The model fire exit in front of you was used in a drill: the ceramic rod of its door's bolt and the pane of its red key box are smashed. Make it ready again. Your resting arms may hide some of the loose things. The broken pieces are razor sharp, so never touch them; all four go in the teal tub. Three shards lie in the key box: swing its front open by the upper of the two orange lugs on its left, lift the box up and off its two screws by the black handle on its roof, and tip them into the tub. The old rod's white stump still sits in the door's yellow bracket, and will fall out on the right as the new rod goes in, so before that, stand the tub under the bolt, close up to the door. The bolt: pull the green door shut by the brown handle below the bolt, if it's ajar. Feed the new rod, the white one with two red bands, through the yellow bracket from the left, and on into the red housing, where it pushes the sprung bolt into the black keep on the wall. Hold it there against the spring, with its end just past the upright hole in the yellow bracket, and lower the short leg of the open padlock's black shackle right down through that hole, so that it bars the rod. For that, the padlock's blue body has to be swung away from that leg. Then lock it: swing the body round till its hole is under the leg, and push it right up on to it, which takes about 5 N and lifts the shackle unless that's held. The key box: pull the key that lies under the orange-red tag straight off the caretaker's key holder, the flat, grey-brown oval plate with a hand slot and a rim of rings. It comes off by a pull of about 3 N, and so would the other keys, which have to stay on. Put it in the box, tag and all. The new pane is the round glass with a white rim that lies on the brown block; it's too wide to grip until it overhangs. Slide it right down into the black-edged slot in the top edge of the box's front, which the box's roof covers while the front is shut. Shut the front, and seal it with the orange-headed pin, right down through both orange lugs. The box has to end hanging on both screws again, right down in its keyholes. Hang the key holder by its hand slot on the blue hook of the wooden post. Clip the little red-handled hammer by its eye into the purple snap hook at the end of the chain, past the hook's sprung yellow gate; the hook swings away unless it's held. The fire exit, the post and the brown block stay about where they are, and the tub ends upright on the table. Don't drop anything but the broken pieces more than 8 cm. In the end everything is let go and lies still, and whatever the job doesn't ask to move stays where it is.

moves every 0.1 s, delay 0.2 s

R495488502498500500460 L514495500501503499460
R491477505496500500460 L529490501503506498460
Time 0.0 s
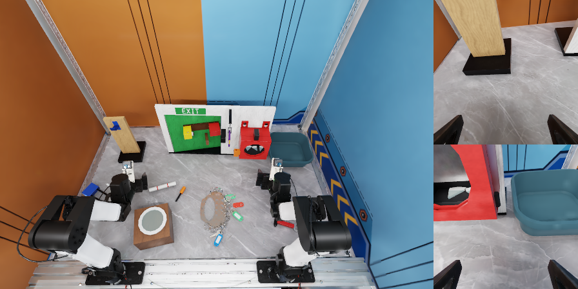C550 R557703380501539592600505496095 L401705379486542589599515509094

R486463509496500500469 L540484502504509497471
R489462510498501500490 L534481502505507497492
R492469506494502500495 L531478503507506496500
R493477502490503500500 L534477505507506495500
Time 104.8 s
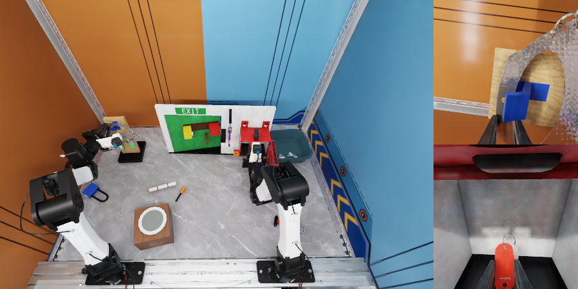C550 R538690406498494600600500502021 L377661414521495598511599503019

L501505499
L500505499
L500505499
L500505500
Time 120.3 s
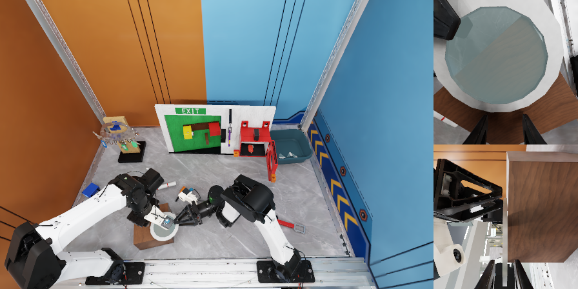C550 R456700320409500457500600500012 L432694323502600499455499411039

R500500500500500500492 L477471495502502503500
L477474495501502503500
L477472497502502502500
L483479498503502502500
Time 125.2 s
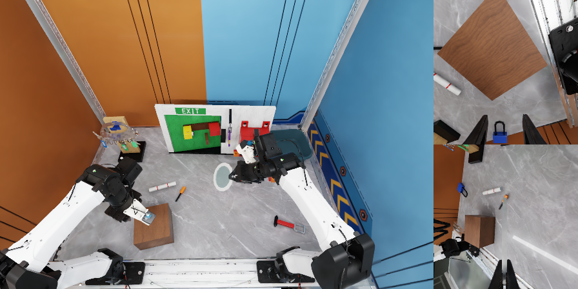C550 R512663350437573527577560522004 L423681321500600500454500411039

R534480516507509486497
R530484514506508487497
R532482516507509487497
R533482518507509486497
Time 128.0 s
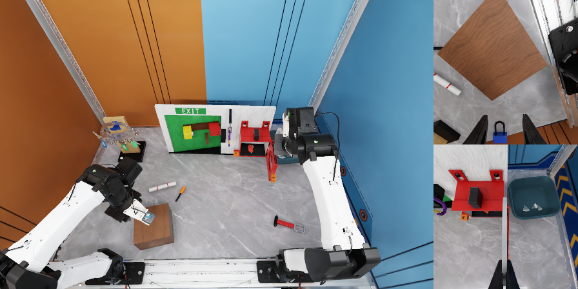C550 R555643370502575566600501496004 L423681321500600500454500411039

R501502513
R501502511
R500500507
R500498503
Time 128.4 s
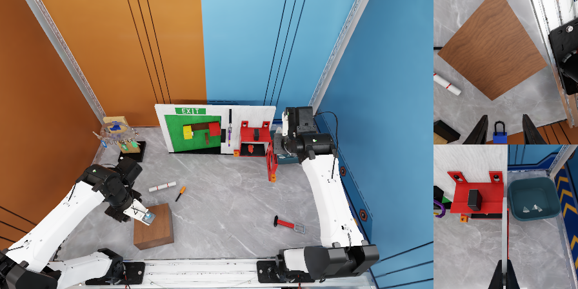C550 R555644372502575566600500496004 L423681321500600500454500411039

R500498501
hold
hold
hold
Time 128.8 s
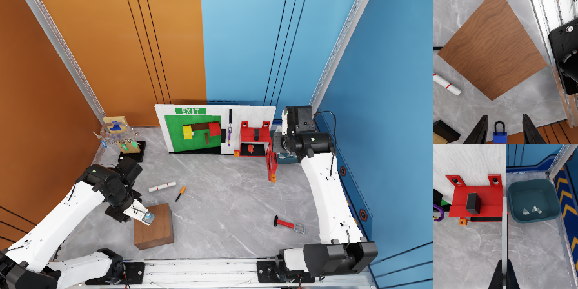C550 R556644373503574567600501495004 L423681321500600500454500411039

R501502499500498500497
R503504499499496500497
R504506498499493500497
R502507497499491500497
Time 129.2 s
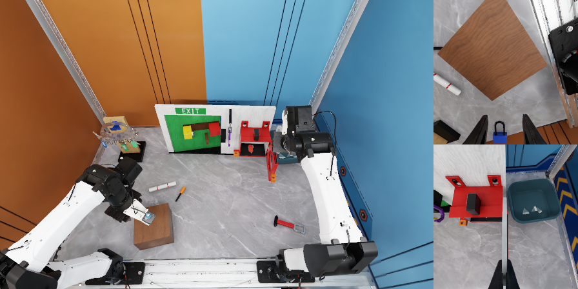C550 R556644373503574567600501494004 L423681321500600500454500411039

R500507496500489500497
R498505496501488500497
R496500496502490500497
R494495496502492500497
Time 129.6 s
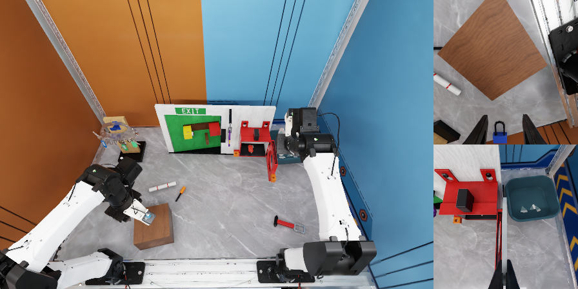C550 R560648373501576565600501498004 L423681321500600500454500411039

R493493497503493500497
R494493496502494500497
R494493496502495500497
R495494496502496501497
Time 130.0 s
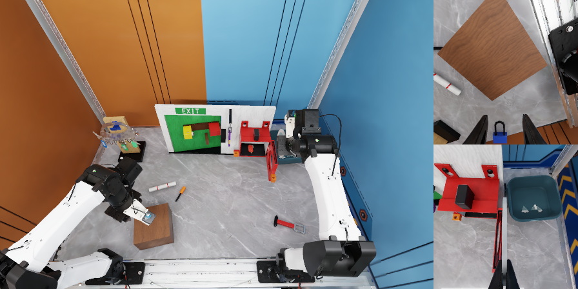C550 R559648373499576565600500501004 L423681321500600500454500411039

R495494496502496501497
R497496497
R498499498
hold
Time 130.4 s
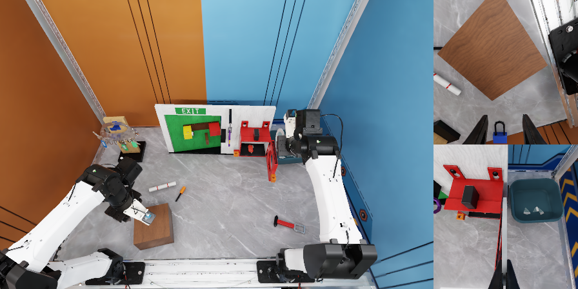C550 R558646372496574567600501505004 L423681321500600500454500411039

R500503500
R501502500
R501502500
R501502500
R500502500
R500502500
R500502500
R500502500
R497502500499503500497
R494502499499504500497
R494502499499506500497
R493503499500508500497
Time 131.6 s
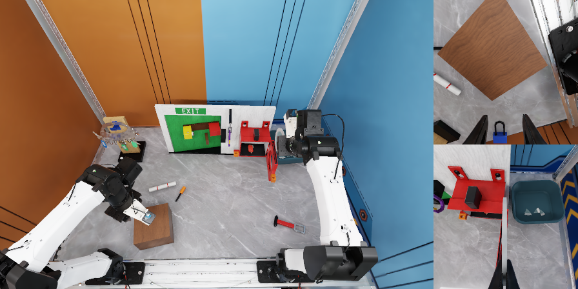C550 R558646372496574567600501505004 L423681321500600500454500411039

R495503498500510500497
R498501498500509500497
R502497499501507500497
R504495500502506500497
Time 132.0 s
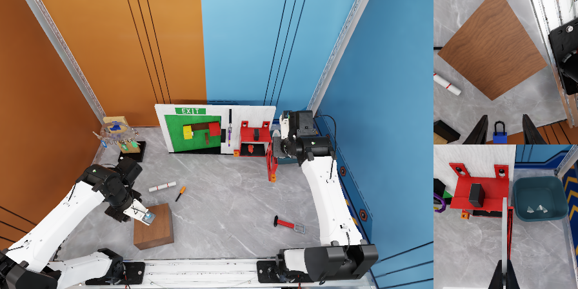C550 R554648372498576565600502501004 L423681321500600500454500411039

R503495500502504500497
R503495500502504500497
R502495500502503500497
R502495500502503499497
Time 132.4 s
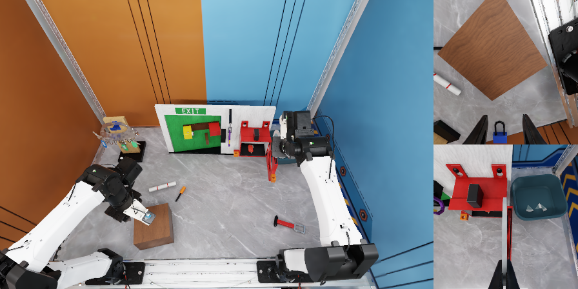C550 R555648372500576566600502498004 L423681321500600500454500411039

R501496500
R500496500
R500496500
R500498501
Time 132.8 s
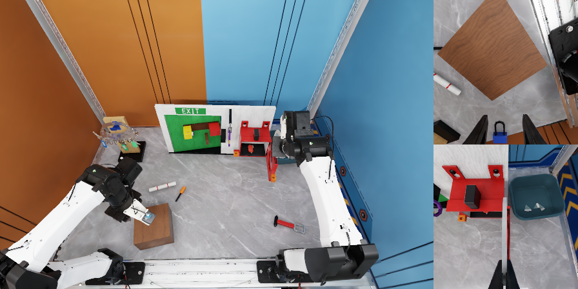C550 R555647371502575566600501496004 L423681321500600500454500411039

hold
hold
hold
hold
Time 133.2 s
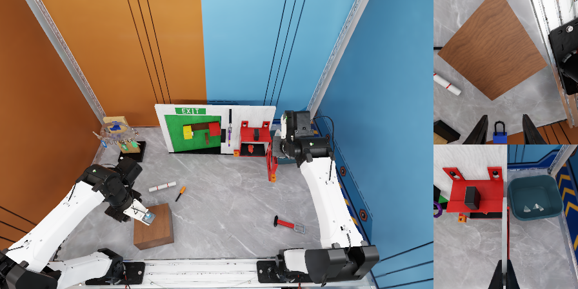C550 R555647372502575567600501495004 L423681321500600500454500411039

hold
hold
R502501500
R504501501
R504501500
R502501500
R502501500
R502501500
R502501500
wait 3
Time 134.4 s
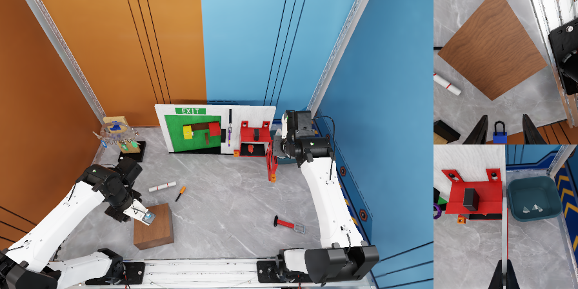C550 R556647372503574567600501495004 L423681321500600500454500411039

hold
hold
hold
hold
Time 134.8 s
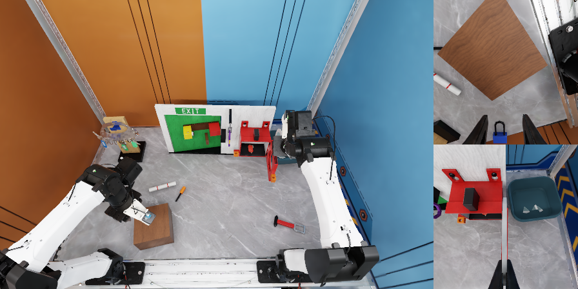C550 R556647372502574567600501496004 L423681321500600500454500411039

R498501500
R496501500
R496501500
R497501500
R496501500
R497501500
R497501500
R498501500
R498501500
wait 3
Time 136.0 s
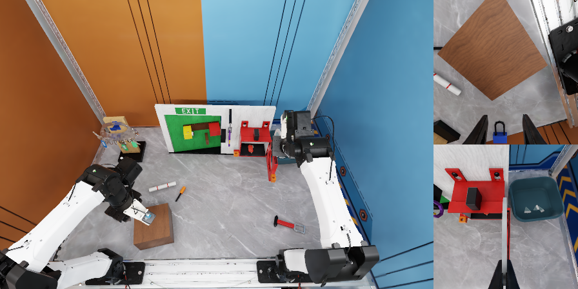C550 R555647372501574567600501497004 L423681321500600500454500411039

hold
hold
hold
hold
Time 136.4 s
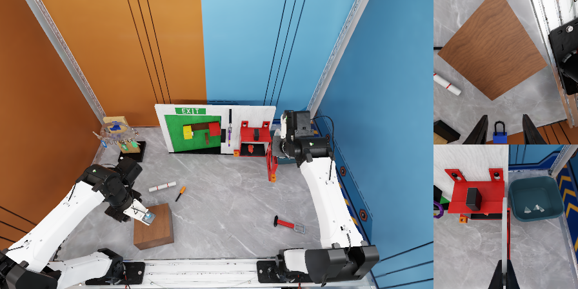C550 R555647372502574567600501496004 L423681321500600500454500411039

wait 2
R502500500
R504500501499501500497
R504500501
R503500501
R502499500
R502499500
R502498500
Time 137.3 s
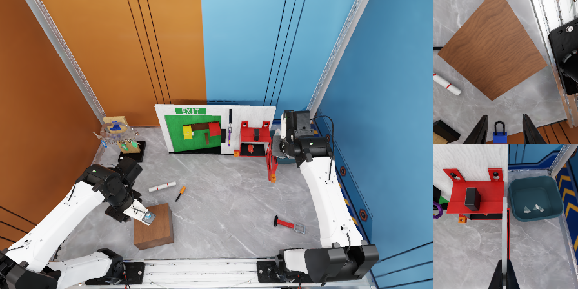C550 R555647372502575567600501495004 L423681321500600500454500411039

R502498500
R501497499
R500498499
hold
hold
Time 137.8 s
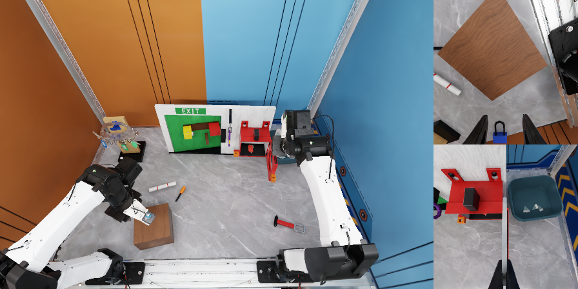C550 R556647372502575566600501495004 L423681321500600500454500411039

hold
R499499500
R498498500
R498498500
R498499500
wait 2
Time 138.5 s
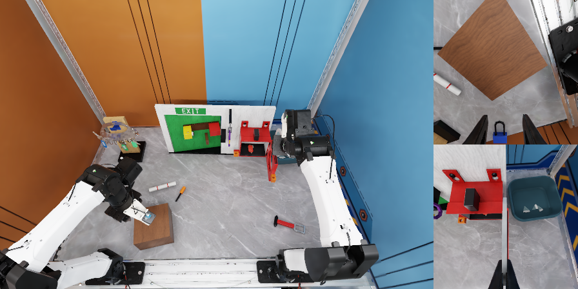C550 R556646372503575567600501495004 L423681321500600500454500411039

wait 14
R500505500
R500508500
R500511500
R500510501
R500504502
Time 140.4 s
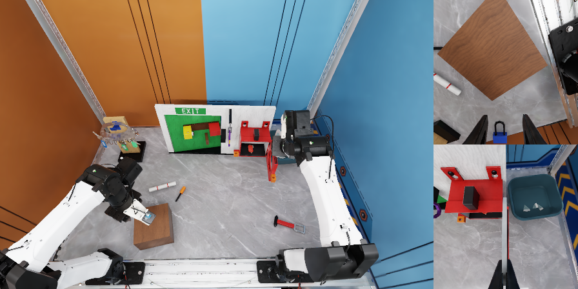C550 R556650371503577564600501495004 L423681321500600500454500411039

R500501502504499500497
R500500502505499501497
R500499501505499501497
R499496501504499501497
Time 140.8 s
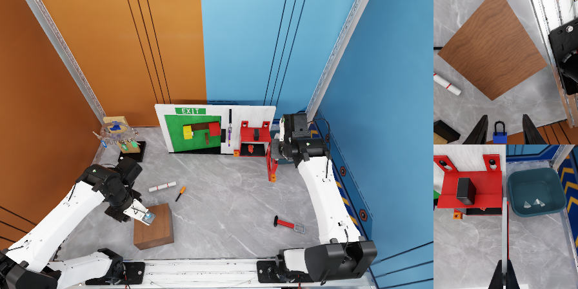C550 R556653372503577563600501495004 L423681321500600500454500411039

R499494502505499500497
R499493502504499501497
R500493502504499501497
R500494501504499500497
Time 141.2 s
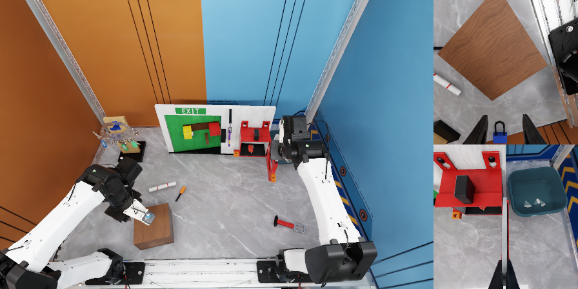C550 R556654372503577564600501495004 L423681321500600500454500411039

R500494501504499500497
R499494500503499500497
R500496500
hold
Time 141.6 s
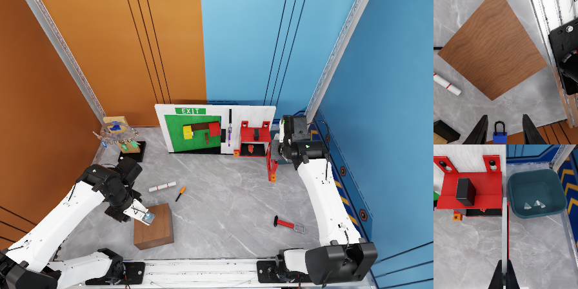C550 R556652372503575566600501495004 L423681321500600500454500411039

hold
hold
hold
R500508501495500501497
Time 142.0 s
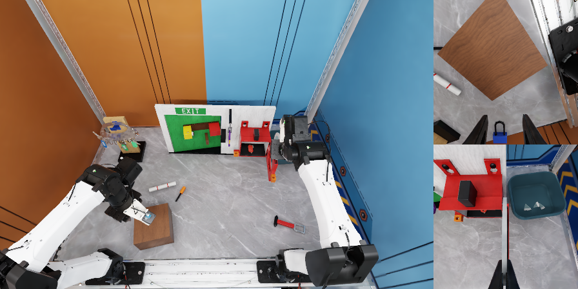C550 R555652372503575566600501495004 L423681321500600500454500411039

R502515503490500501497
R502523503486500501497
R501528503484500502497
R501529499484500501497
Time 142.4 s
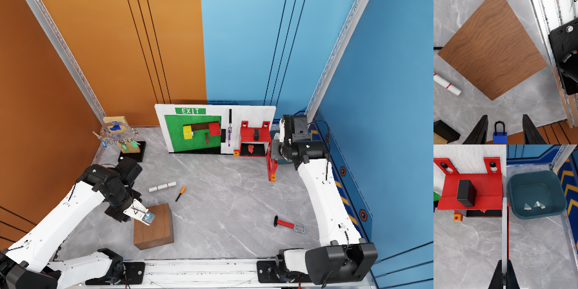C550 R556654373502578563600501495004 L423681321500600500454500411039

R501524497486500501497
R501517497489500501497
R501515497490500501497
R501513497491501501497
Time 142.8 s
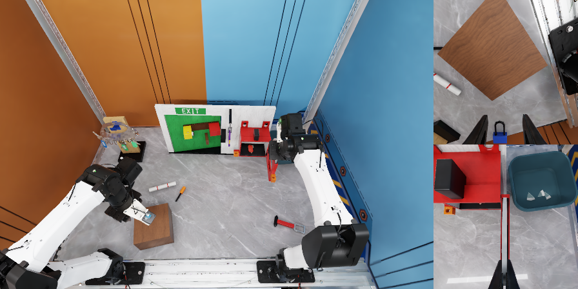C550 R556662374502584554600501495004 L423681321500600500454500411039

R501514497491501501497
R501512496492500500497
R501512496492500500497
R501513496492501500497
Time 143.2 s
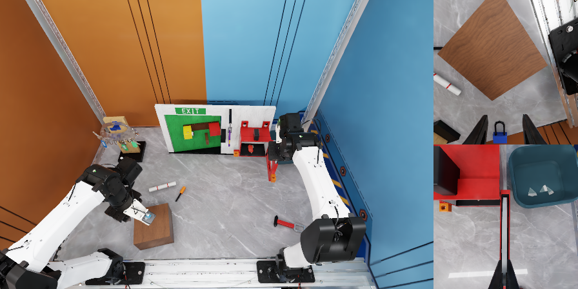C550 R556665375501587550600501495004 L423681321500600500454500411039

R501514496492501501497
R501513496493501501497
R501510496494501501497
R501509496494501500497
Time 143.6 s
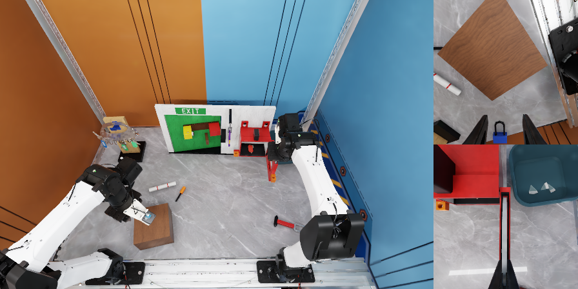C550 R556666375501588548600502495004 L423681321500600500454500411039

R501509496494501500497
R501509496494500500497
R501509496494500500497
R501508496495501500497
R501504496496501500497
R501504496496500500497
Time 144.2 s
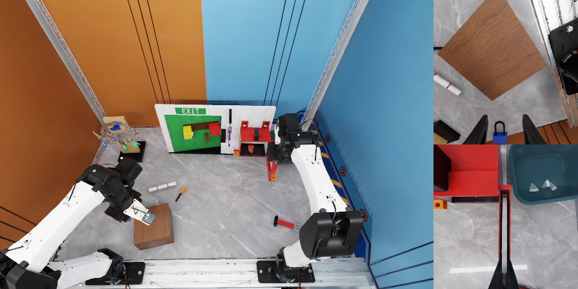C550 R556667375501589547600502495004 L423681321500600500454500411039

R500504496497500500497
R500504496
R500504496
R500504496
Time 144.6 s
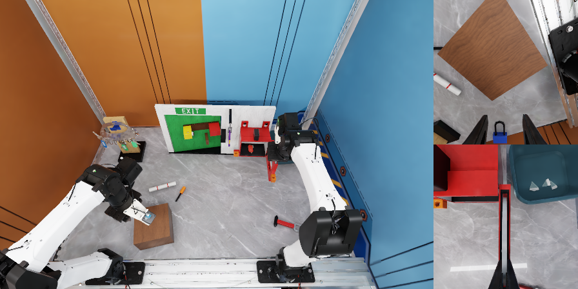C550 R556667375501589545600502495004 L423681321500600500454500411039

R500504496
R500504496
R500504496
R500504496
R500504496498500500514 L507502509500492500500
R500504496498500500509 L514503517500484501500
R500504496498500500506 L519504525500477501500
R499503497 L522503529501473501500
R502496495499499500500 L521503531502470501500
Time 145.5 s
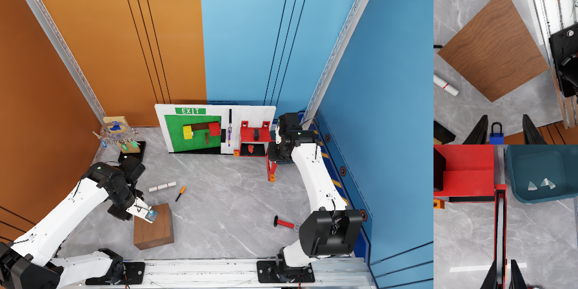C550 R557667375501589545600501494013 L427682325498600497465497406039

R505489494500497500500 L520504530503469501500
R514487491503492500500 L520506530503469502500
R523485488507487499500 L520508530502469502500
R527488484510484498500 L520510531502469502500
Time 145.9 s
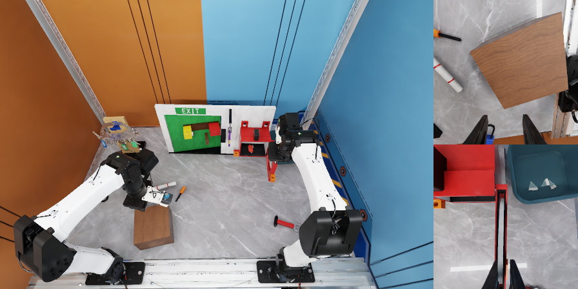C550 R557667375499589545600503496013 L432684332497600496489496401039

R529491483511485497500 L519511532503468502500
R518502493509487497500 L520512531503469502500
R507513504508490497500 L520512531503469502500
R501523508505493497500 L521514531503469502500
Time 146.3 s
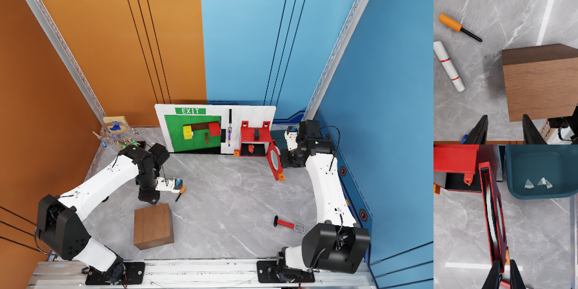C550 R566667367493586550600504507013 L438688341496600494517495402039

R501533508502496497500 L520515530502469503500
R501533507498497498500 L521516530502469503500
R501530506495498499500 L521517530502469503500
R493527502492498500500 L520519530502469502500
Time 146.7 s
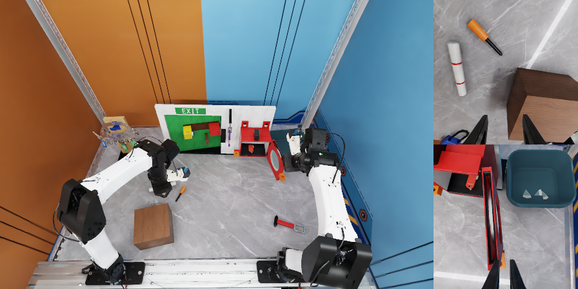C550 R567667369494579561599499511012 L445694350495600493545496411039

R485526499490499500500 L520520529502469502500
R474525497490500500500 L520523529501469502500
R465523496491501501500 L521524529501469502500
R461518498495504502500 L521524527501470502500
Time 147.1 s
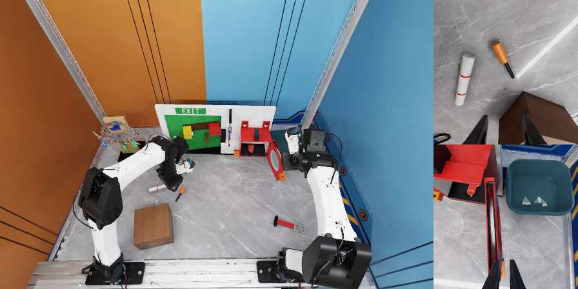C550 R562669371492579561599499514012 L452702360494599491571498429039

R458518497497506502500 L520524525501471502500
R461518498497503503500 L516517519501478501500
R453518504498500504500 L510510511501485501500
R445518510499497506500 L504503504501492500500
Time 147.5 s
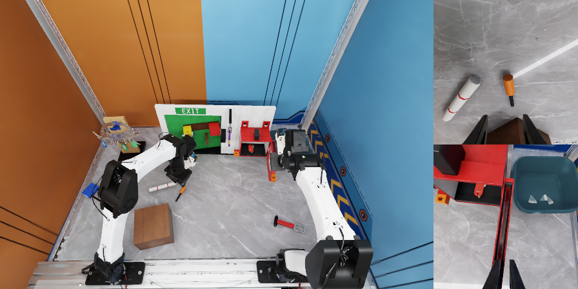C550 R556669371502578563600496502012 L457709367495599490585499447039

R445518511499495506500 L502500502501495500500
R440516520501492507500 L502500502
R433516529503490508500 L501499502
R434515530502487509500 L501499502
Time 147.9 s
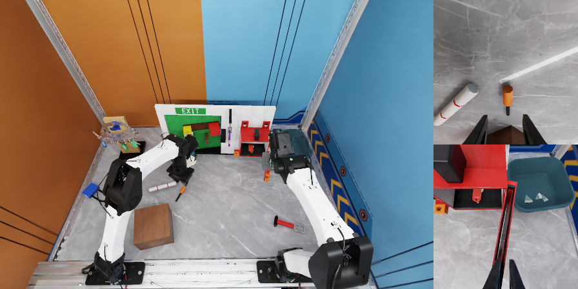C550 R552669371512575564599493490011 L457709367496599490588499453039

R432515540504485510500
R435516539504482511500
R438515536504480512500
R434516541505479512500
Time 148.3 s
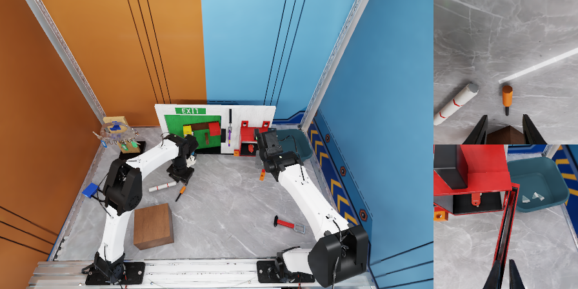C550 R548668374520574564598490481011 L458709368496599490589499454039

R435516538504479512500
R436515537504478512500
R437516533503477513500
R433516537504477513500
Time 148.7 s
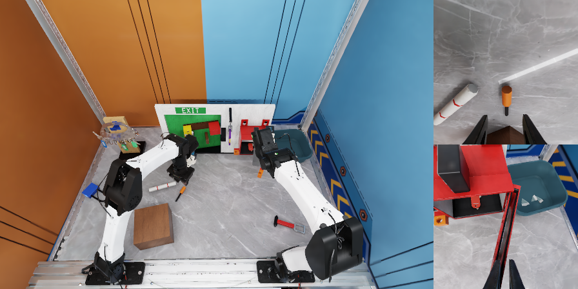C550 R548668376523573564597489478011 L458709368496599490589499454039

R433516536504477513500
R434516536504477513500
R435516533503476514500
R500500500500500500500 L500500500
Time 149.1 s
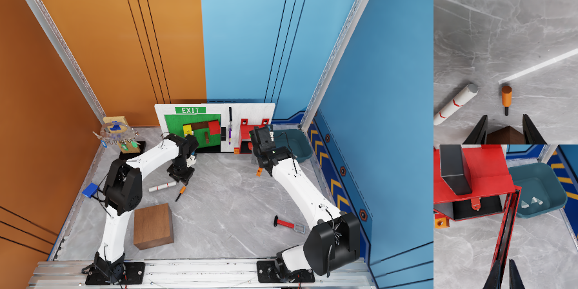C550 R547668378524572565597488477011 L458709368496599490589499454039

R500500500
hold
R496502501
R496502501
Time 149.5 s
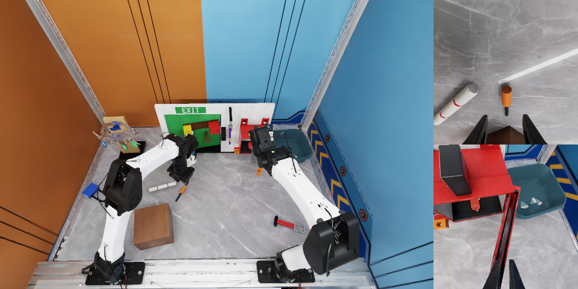C550 R547668378525572565596488476011 L458709368496599491589499454039

R496502501
R496502501
R496502501
R496502501
R495495505502498502500 L499510496
R494489509505498503500 L498520492
R493483511506498503500 L497528491
R493477513508499503500 L497528492
R498478509505493505500 L500522499
